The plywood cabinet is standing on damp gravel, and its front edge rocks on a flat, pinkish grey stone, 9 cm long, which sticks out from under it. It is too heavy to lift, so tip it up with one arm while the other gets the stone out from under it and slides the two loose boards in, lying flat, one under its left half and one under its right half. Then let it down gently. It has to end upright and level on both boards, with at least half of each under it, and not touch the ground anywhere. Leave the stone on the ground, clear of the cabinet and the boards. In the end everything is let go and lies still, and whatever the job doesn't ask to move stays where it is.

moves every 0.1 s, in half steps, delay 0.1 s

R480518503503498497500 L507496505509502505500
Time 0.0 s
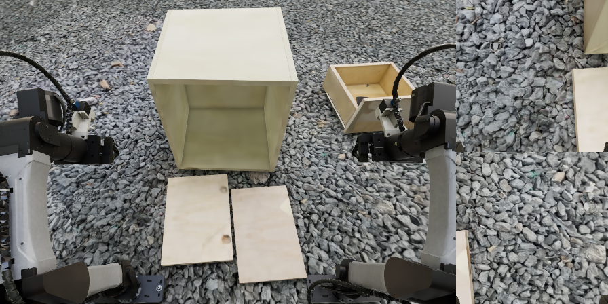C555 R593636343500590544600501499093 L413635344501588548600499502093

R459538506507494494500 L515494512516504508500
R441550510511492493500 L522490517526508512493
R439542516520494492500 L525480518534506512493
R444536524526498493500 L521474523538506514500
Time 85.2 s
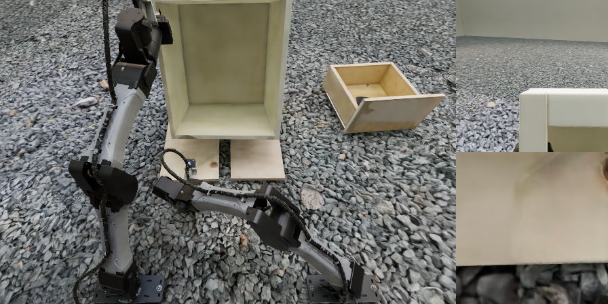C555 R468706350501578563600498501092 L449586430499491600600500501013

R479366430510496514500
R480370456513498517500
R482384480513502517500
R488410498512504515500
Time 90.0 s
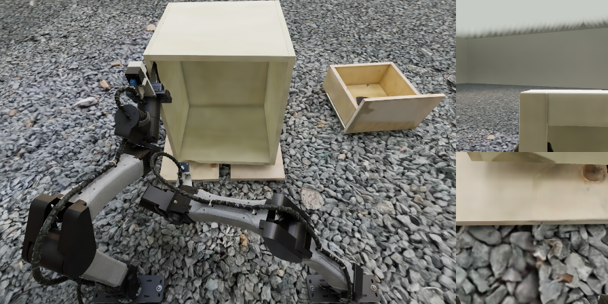C555 R465689342496575566600503502092 L448602391500456590600499499013

L508498479
L507492492
L506492496
L504492495
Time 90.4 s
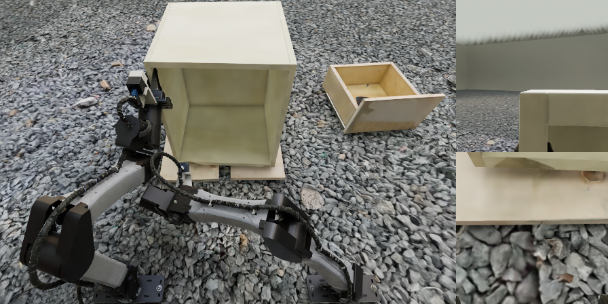C555 R465689342496575566600503502092 L449603389500454589600500499013

L504492495
L503492497
L503492497
L503492497
L503492497
L503492497
L503492497
L503492497
L503492497
R530498494 L503492497
R560500488 L503492497
R562496487 L503492497
R561478491504498508500 L503494492
R558472494504500512500 L504496489498496499490
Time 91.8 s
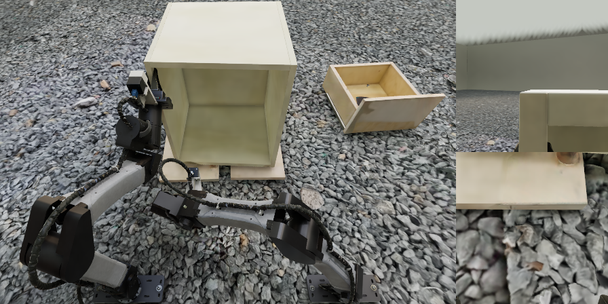C555 R475692339498576565600500502092 L449603389500454589600500499013

R557482495504500508500 L503498486
R558486494504500508500 L503500480500496500490
R560490492504498508500 L504502478503496499490
R560494492 L504502478
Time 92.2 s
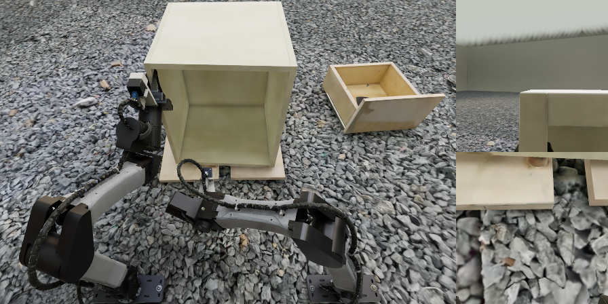C555 R486691336497575566600502502092 L449604387500453588600500499013

R553488496 L503502480
R541488498504500508500 L502500482500496500490
R543494494 L504500482
R538496495 L504500484500496500490
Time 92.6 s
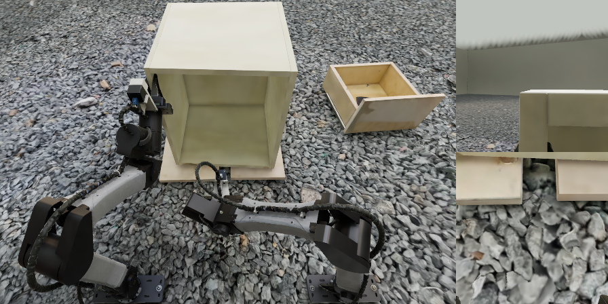C555 R495690335496575566600503502092 L449605385500451587600500499013

R531494497 L503498486
R520494499 L504496489
R511496500 L503498486498498499490
R506496500 L504500482500498500490
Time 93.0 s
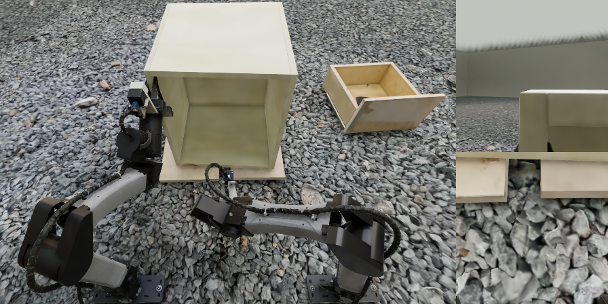C555 R498690335496575566600504502092 L449605384500450587600500499013

R506498500 L504502478503498499490
R508498501 L504500482
R508498501 L504500482
R506498500 L507500481500496500490
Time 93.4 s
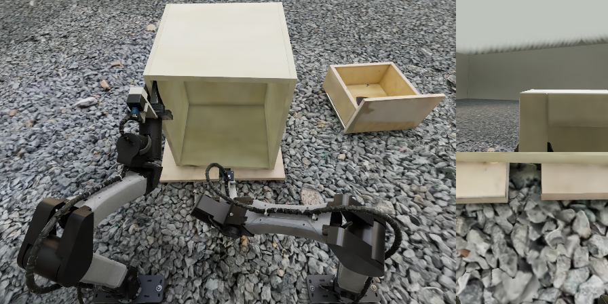C555 R498690335495575566600504502092 L449607381500448586600499499013

R504498501 L508498484
L509496488
L508494490
L508494490
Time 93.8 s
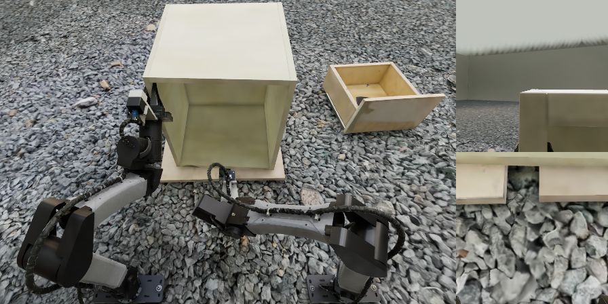C555 R499690335495574567600505502092 L448607381500448585600499500013

L508496490
L508494490
L508494490
L508494490
L508494490
L508494490
L508494490
L508496490
L507494492
L507494492
L508494490497498501539
L508494490497498501539
L503490491501498496529
L476464485511494487500
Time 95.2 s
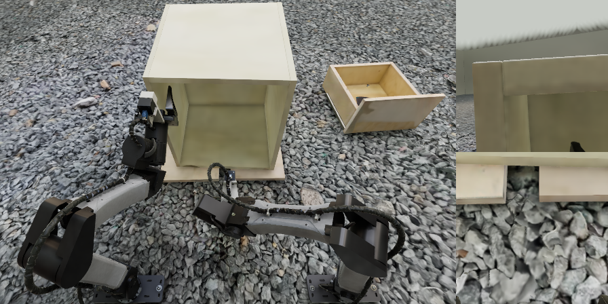C555 R499690335495575567600505502092 L453612382504454589600507499051

L474462484512496485500
L476462485512496485500
L476462485512496485500
L480470463511498487508
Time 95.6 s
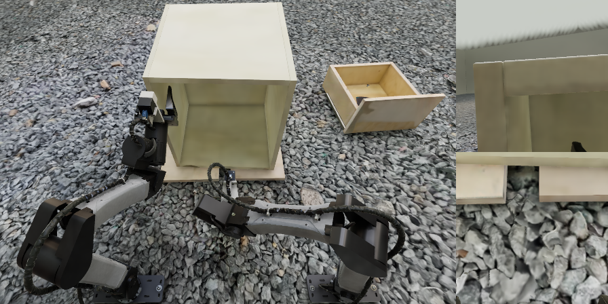C555 R499690335495575567600505502092 L452611381503453588600505500051

L484482445510498491508
L489494432508498495512
L497504439505500498508
L498510452503500499505
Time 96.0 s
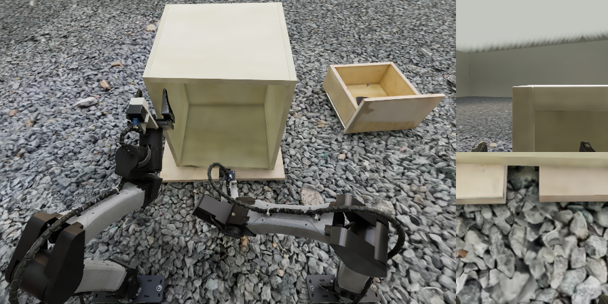C555 R499690335495575567600505502092 L450608372500449586600500500066

L500510472
L499508478499498502508
L501508481499498504508
L501512479499498504505
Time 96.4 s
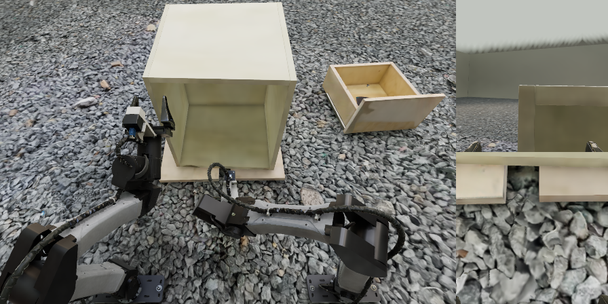C555 R499690335495575567600505502092 L449608367499449586600498500073

L501512479
L504516484
L502514484
L502512484
